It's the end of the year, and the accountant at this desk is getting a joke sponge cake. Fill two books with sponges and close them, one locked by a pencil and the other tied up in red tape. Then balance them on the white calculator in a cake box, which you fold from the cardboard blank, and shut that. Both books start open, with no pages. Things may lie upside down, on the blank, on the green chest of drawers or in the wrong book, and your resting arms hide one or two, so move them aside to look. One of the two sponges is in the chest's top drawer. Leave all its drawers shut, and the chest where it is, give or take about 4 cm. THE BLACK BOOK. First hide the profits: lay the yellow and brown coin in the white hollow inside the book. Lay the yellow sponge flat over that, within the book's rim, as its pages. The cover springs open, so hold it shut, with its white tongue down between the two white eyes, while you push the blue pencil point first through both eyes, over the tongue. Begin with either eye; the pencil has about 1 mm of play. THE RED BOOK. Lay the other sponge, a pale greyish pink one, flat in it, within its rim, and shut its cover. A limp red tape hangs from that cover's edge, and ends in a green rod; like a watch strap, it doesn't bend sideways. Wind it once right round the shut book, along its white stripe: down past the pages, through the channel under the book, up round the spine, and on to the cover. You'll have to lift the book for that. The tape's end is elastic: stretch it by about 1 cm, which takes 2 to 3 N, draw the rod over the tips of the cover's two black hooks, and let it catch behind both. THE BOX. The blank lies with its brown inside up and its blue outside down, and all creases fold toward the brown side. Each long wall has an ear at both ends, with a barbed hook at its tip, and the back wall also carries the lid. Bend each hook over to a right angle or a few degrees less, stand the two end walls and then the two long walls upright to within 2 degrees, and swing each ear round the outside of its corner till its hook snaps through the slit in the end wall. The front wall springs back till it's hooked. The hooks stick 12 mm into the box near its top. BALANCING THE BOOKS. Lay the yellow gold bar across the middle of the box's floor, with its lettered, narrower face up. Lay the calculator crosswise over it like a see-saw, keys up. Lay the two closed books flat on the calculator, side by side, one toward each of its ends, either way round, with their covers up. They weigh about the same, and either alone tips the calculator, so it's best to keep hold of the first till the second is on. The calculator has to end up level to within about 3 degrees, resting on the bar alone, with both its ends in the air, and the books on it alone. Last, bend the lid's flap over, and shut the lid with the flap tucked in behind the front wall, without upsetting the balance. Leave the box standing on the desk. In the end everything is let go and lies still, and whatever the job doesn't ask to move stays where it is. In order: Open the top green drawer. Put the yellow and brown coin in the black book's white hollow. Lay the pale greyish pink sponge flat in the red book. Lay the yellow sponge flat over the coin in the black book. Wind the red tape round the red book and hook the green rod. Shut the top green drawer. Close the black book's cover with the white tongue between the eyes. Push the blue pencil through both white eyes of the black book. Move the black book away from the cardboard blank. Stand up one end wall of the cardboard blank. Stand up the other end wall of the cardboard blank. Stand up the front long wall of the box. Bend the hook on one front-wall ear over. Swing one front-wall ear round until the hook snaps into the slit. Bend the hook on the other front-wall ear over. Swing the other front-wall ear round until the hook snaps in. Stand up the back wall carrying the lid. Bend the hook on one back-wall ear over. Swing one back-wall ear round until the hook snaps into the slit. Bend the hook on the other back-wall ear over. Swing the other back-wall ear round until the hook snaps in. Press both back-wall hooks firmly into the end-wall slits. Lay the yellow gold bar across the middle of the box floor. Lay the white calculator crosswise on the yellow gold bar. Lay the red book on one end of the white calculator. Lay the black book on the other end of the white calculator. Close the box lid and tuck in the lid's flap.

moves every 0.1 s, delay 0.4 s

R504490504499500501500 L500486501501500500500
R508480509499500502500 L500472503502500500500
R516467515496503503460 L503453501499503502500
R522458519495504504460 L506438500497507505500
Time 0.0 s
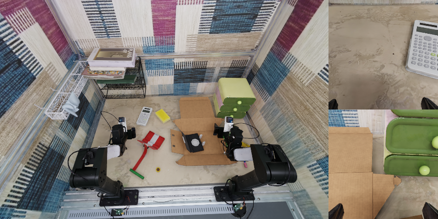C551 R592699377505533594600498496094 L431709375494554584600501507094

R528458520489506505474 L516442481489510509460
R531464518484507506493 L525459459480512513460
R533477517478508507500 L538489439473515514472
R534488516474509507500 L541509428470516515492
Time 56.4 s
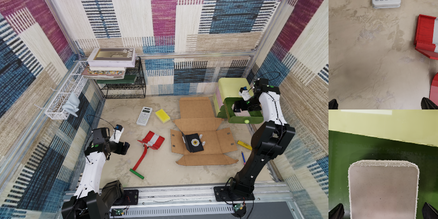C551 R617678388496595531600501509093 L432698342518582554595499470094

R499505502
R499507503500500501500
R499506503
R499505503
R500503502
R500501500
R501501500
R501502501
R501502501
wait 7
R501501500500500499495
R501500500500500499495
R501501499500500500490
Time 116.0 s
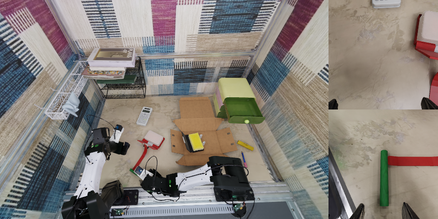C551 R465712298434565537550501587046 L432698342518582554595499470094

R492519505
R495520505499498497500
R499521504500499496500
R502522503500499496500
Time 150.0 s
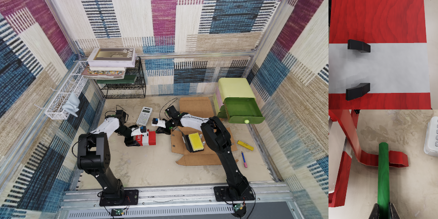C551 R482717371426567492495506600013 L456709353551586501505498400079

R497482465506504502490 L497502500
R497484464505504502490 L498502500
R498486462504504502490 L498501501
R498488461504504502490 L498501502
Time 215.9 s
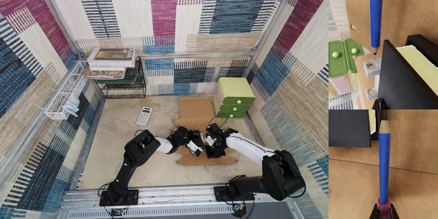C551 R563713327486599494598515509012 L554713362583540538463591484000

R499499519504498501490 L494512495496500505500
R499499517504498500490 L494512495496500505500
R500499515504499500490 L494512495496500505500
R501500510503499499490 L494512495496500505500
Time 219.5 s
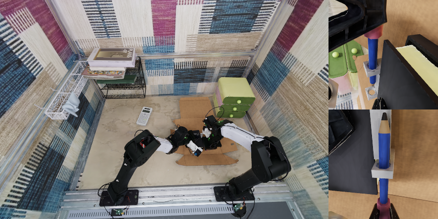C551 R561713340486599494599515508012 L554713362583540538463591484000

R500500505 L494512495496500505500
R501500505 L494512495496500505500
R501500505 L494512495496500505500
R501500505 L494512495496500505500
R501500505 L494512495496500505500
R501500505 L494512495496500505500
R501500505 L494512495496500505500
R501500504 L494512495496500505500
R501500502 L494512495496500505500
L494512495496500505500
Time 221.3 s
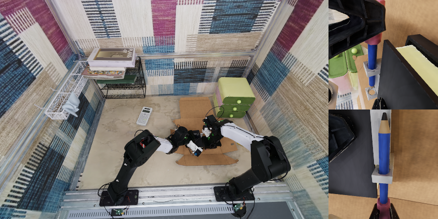C551 R561713341486599496599515509012 L554713362583540538463591484000

R497500515 L494512495496500505500
R497500515 L494512495496500505500
R497500514 L494512495496500505500
R498500513498499500500 L494512495496500505500
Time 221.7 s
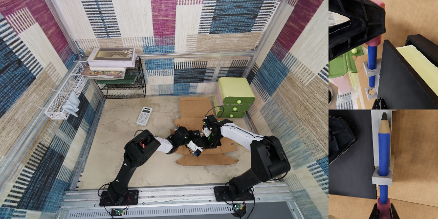C551 R561713341486599496598514511012 L554713362583540538463591484000

R498500510 L494512495496500505500
R498500509 L494512495496500505500
R498501508 L494512495496500505500
R499501506 L494512495496500505500
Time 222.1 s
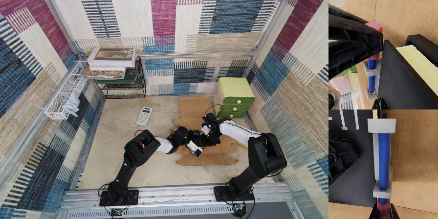C551 R561713345486599496598514511012 L554713362583540538463591484000

R499500505 L494512495496500505500
R498500503 L494512495496500505500
R498500503500500501500 L494512495496500505500
R498500503 L494512495496500505500
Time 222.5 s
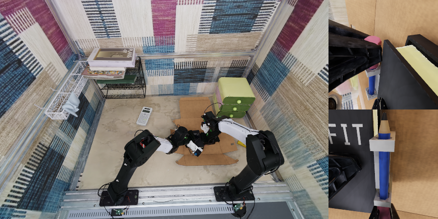C551 R560713347487599496598513511012 L554713362583540538463591484000

R498500503 L494512495496500505500
R498500503 L494512495496500505500
R498500503 L494512495496500505500
R498500503 L494512495496500505500
R498500503 L495512495496500505500
R498500503 L495512495496500505500
R498500503 L494512495496500505500
R498500503 L494512495496500505500
R498500502 L494512495496500505500
R499500502 L494512495496500505500
R499500502 L494512495496500505500
R499500502 L494512495496500505500
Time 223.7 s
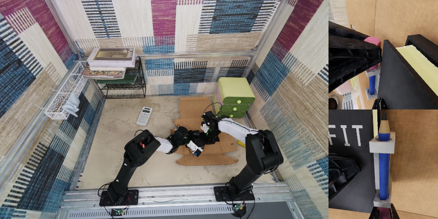C551 R560713348487599495598513511012 L554713362583540538463591484000

R499500502 L494512495496500505500
R499500502 L494512495496500505500
R499500502 L494512495496500505500
R499500502 L494512495496500505500
R499500502 L494512495496500505500
R499500502 L494512495496500505500
R499500502501500501490 L497503497497500504500
R499500502 L499494500498500502500
L501485501499500501500
R499500502 L503478503501500499500
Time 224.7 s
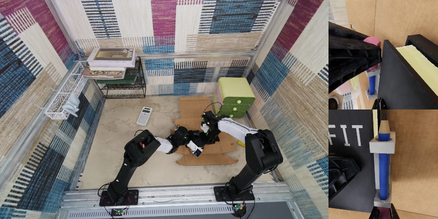C551 R560713348487599495599513511012 L554713362583540538463591484000

R499500502 L504474503
R499500502 L505471505503501496500
R500500502501500500515 L506468506504501495500
R500501502501500500515 L508464506505501494500
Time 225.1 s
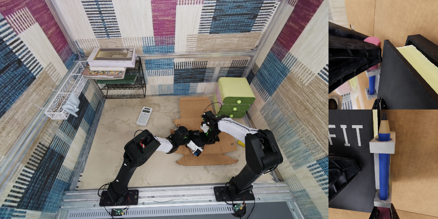C551 R560713348487599495598513511012 L554713362583542537462591483000

R500500501500500500512 L508464505505501494500
R501501495 L508464505505501493500
R502493492497499499500 L506472505504501494500
R502487491497499499500 L505479504504500495500
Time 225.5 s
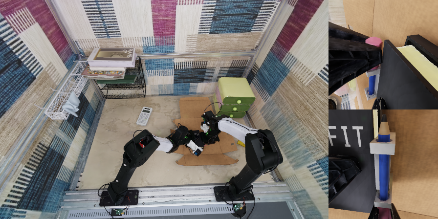C551 R560713349486599496598514511019 L554713362582544537460590482000

R502482491497499499500 L504484503503500496500
R503485488496499499500 L504484504503500496500
R504485485495499498500 L504484504503500496500
R505486482495499498500 L504484503503500496500
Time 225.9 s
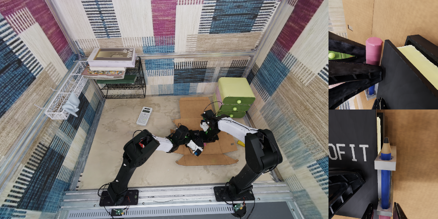C551 R559713351485599500598515511025 L554713362582544537460590482000

R504484483496499499500 L504484503503500496500
R504484484496499499500 L504484503503500496500
R504486485496499499500 L504484504503500496500
R504489485496499499500 L504484504503500496500
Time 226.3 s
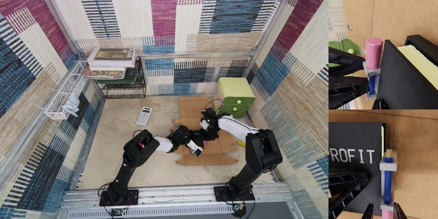C551 R559710353485599501598515511025 L554713362582544537460590482000

R504495484496499498500 L504484503503500497500
R504499483495499498500 L504485503503500497500
R504500483495499498500 L504485503503500496500
R505500484495499498500 L503484504503500496500
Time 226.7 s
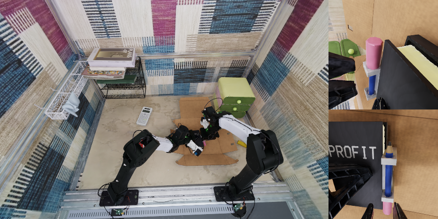C551 R559707353485599500598515511025 L554713362582544537460590482000

R504500484495499498500 L503484504503500496500
R504500483495499498500 L503485503503500497500
R504500483495499498500 L504485503503500497500
R504500484495499498500 L504485503503500497500
R505500484495500498500 L504485504503500496500
R505500484495499498500 L504484504503500496500
R504500483495499498500 L504484504503500496500
R504500483495499498500 L504485503503500497500
R504500483495499498500 L504485503503500497500
R505500484495499498500 L504485503503500497500
R504500484495499498500 L504484504503500496500
R504500484495499498500 L503484504503500496500
R504489484496499499500 L496476500503500496500
R504478484496499499500 L489468496503501496500
R505470484501500497505 L476459489503501496500
R506464485506501496505 L469450487503502496500
R507469488514502494507 L463439486505502494500
R505477492520503493500 L462426487507502492500
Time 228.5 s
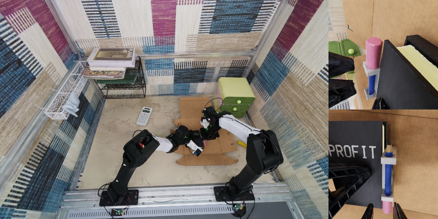C551 R559707352485599500598515511025 L553713361582545536459589481000

R505497493523503493500 L462421488505498487500
R506512498525504493500 L463421490501493484500
R507517502524505493500 L465437494494486483532
R505513506524505495500 L466453499489480483532
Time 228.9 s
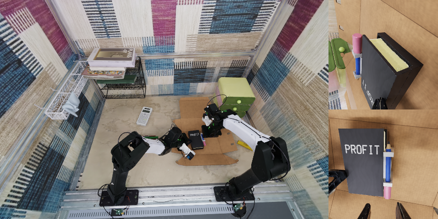C551 R559697353486598512598513512033 L538711353578554533452584475000

R503505508520504496500 L468462502486477483533
R503500507517504498500 L467465504485475483513
R503497506511503498500 L473462506488477483508
R504498501507503498500 L479460507491479483500
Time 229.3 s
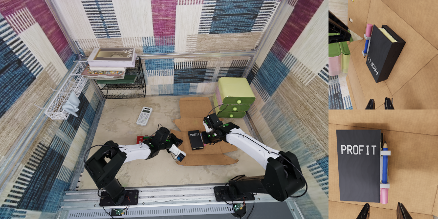C551 R560701350491594533599505513034 L522701347576554536458583463022

R503499498502501498500 L488461509495484485500
R502502494499500498500 L494462510499488486500
R503503492 L501462512504492487500
R503503492 L505462513507495488500
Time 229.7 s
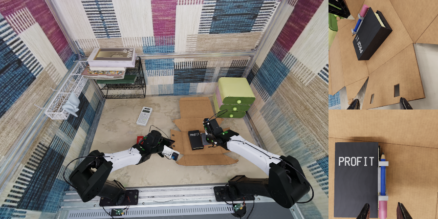C551 R560702353493588547599502512034 L509702343570560540473573437046

R503503492 L511459515510499488500
R503503492 L516456517512501487500
R503503492 L517455517513501487500
R503503492 L517454517513501487500
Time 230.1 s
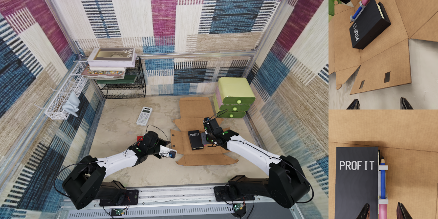C551 R559702354493587549599502511034 L504703341566563540482565426046

R503503493 L517454517513501487500
R503502494 L517455517513501487500
R503502496 L517454517513501487500
R503501497 L517454517513501487500
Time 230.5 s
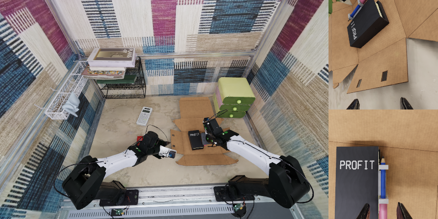C551 R559702354493587548599502512034 L503703341566564540483564425046

R503501498 L517454517513501487500
R502501498 L517454517513501487500
R502501498 L517454517513501487500
R502501498 L516456517513501487500
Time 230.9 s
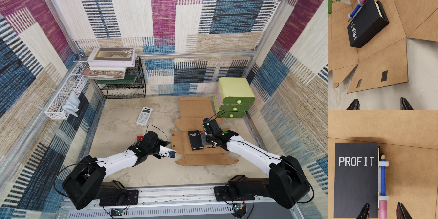C551 R559702353494588547599501512034 L503703341566564540483564425046

R502501498 L513462514512500489500
R502501498 L509472510509500491500
R502501498 L506480508507500494500
L506482507506500495500
L505483507506500495500
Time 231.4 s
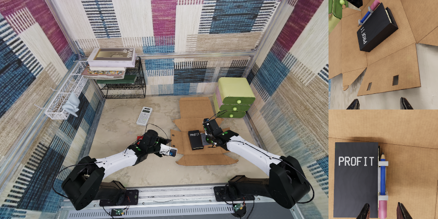C551 R560702353494588547599500512034 L505698343569559542485568429046

L505483507506500495500
L505483507506500495500
L505483507506500495500
L505483507506500495500
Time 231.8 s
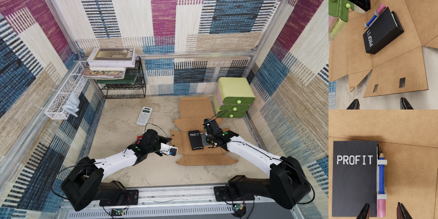C551 R560702352494588547599500512034 L506696343571557542486570430046

L505484507506500495500
L503488506504499496500
L502492504503499498500
L500496502
L500497502
L500497502
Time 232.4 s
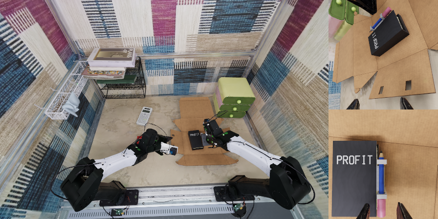C551 R560702352495588547599500511034 L507694345573553544488573432046

L500498502
L500498502
L500498502
L500498502
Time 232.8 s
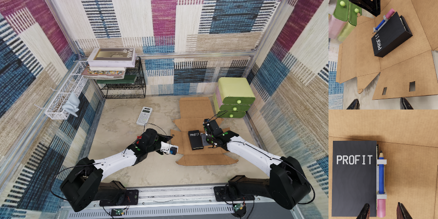C551 R560702352495588547599500511034 L508692345573551545489574433046

L500498502
L500499502
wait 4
R499511498
R499520496499499500500
R498525496
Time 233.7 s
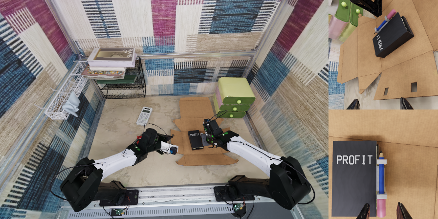C551 R560702352495588547599500511034 L508692345573551545490574434046

R496519501
R494514508
R494512511
R495511512
R496511511501499501500
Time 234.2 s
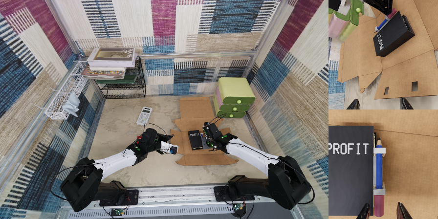C551 R561708349496589545599499512034 L508692346573551546490574434046

R497510510
R498508508
R498508504
R499504503
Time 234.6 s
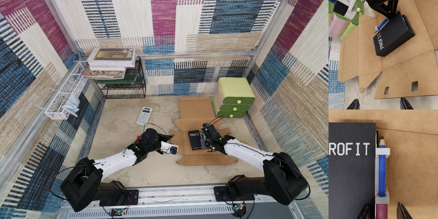C551 R560712350495589545599499512034 L507692346573551546490574434046

R500500503499500500500
R500500503
R500500503
R500501503
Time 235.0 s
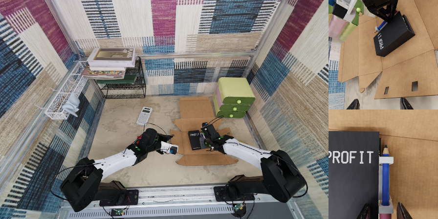C551 R559712352494588547599500512034 L507692346573551546490574434046

R500500503
R500500503
R500501503
R500501503
R500500503
R500500503
R500501503
R500501503
R500501503
R500501503
R500501503499499500466
R499500502500499500466
R499501501500499500487
R499501500500499500486
R499501500500499500486
hold
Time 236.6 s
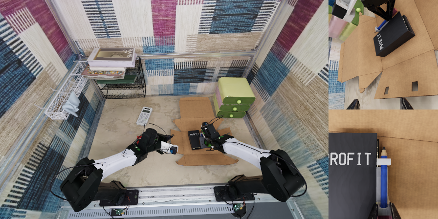C551 R559712353494588547599500512015 L507692346573551546490574434046

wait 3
R498488501 L499502500497497498500
R498475502501499501490 L498505501494494496500
R498456501 L497510501488489493500
R498440502503500502490 L495516501483485491500
R483438510501495502490 L495520500478482488500
R471448516497490501490 L495519500475479485500
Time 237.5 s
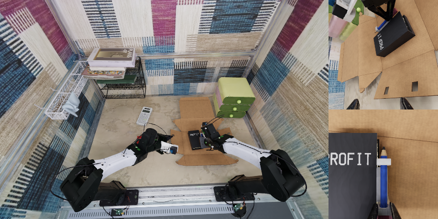C551 R559712353495588546599500512015 L508692346573551546492574433046

R454471526495486500490 L496515501474477482500
R443490531495483499490 L497512501474477481500
R438501534496483499490 L497511501474477480500
R437500537498483500490 L497511500474476479500
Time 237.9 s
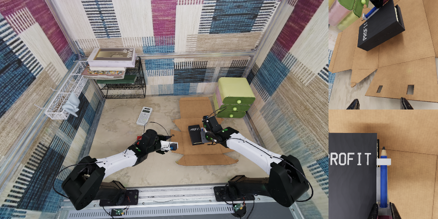C551 R557696356493588548599501514015 L507695346571551548508562422046

R435495541500483502490 L497511500474476479500
R434492543502483503490 L497511500475476478500
R434493543502482503490 L497511502475477478500
R434495541501482502490 L496511501475477477500
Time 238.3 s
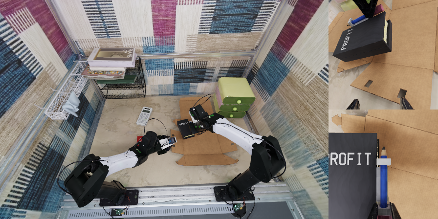C551 R540694367488591540596500529015 L506698347570550551536538415046

R436505538501482502490 L497510502475477477500
R438513535500482502490 L497509501476477476500
R453528523500483502490 L497508501476477476500
R465536515501485502490 L496509501476477476500
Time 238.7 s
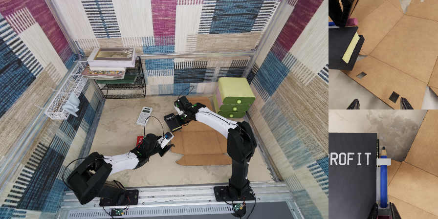C551 R520694383481591538590500544015 L505702346568549555559507420046

R481534503500488502490 L496508502477478475500
R486525502502491503490 L496508502477478475500
R489513502503494504490 L496509501477478475500
R490503503503496504490 L497507501477478474500
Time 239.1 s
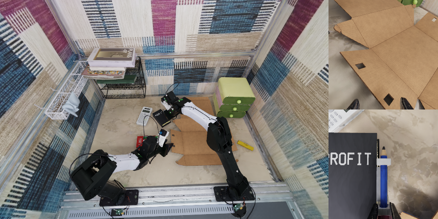C551 R502702395475590535582501558015 L505704346567547558573474437046

R492487507505499505490 L497507502477479474500
R495476508506501505490 L495508502477479474500
R495477507505501504490 L495507501480481477500
R495478507505501504490 L495507501483483479500
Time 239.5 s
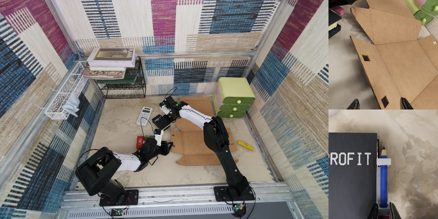C551 R501711394474591531577500564015 L505707347566545561573443462046

R495478506505501504490 L496505500487487484500
R495478506505501505490 L496504500491490488500
R495478506505501505490 L497502499495493493500
R495478506504501505490 L497503498497496497500
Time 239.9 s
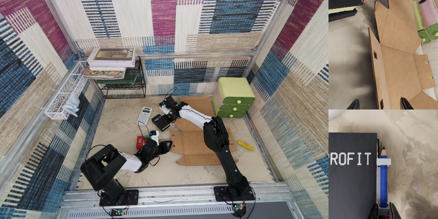C551 R501711395473591532577500564015 L505709347565542563561421490046

R495478506505501505490 L499501499499499499500
R495478506505501504490 L500497500501500500500
R495478507505501504490 L500498500
R495478506505501504490 L499498500
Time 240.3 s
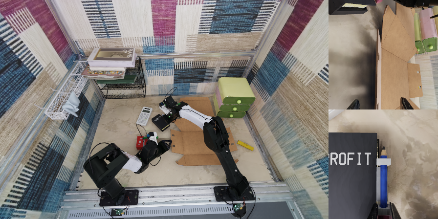C551 R501711395473591532577500564015 L505708348564540566550414503046

R495478506505501505490 L499498500
R495478506504501505490 L499498500
R495478506504501505490 L499498500
R495478506505501505490 L499498500
R495478507505501504490 L499498500
R496478507505501504490 L500498500
R495478506505501504490 L500498500
R495478506505501505490 L500498500
R495478506505501505490 L500498500
R495478506505501505490 L500498500
R495478506505501505490 L500498500
R500500500500500500490 L500500500500500500500
R500500500
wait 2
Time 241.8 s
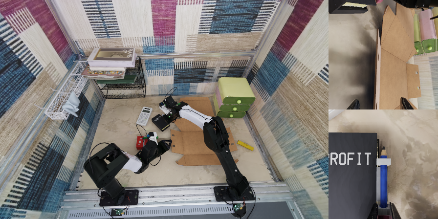C551 R501711395473591532577500564015 L505708348564540566550413504046

hold
hold
hold
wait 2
R499499502
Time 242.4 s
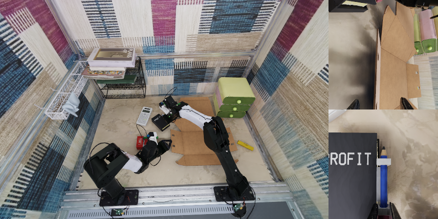C551 R500711395473591532577500564015 L505708348564540566550413504046

hold
hold
R500503500
R500503500
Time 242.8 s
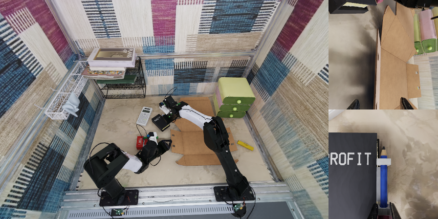C551 R501711395473591532577500564015 L505708348564540566550413504046

R500503500
R500503500
R500503500
R500504500
R500504500
R500503500
R500503500
R498493502502500502490
R496483504504501504490
R496483504504501504490
R496484504504501504490
R497484504504501504490
R497484504504501504490
R497485503504501503490
R498485503503501503490
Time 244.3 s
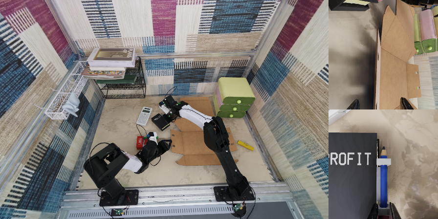C551 R500710395472590532577500564015 L505708348564540566550413504046

R498485503503501503490
R498485502503501503490
R498485502503501503490
R498485502503501503490
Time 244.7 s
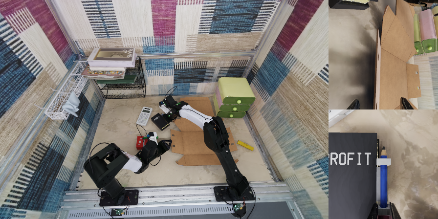C551 R500709396472590533577500564015 L505708348564540566550413504046

R498485502503501503490
R498485502503501503490
R498486502503500503490
R498488502503500503490
R499494501
hold
R501506498
R501506498
R501505498
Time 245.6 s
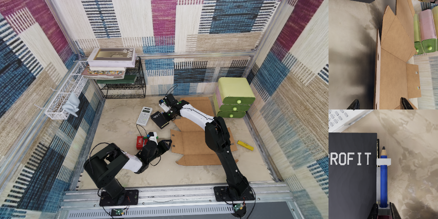C551 R499705397470588536577500564015 L505708348564540566550413504046

R500504499
R500504499
R501504499
R501504499
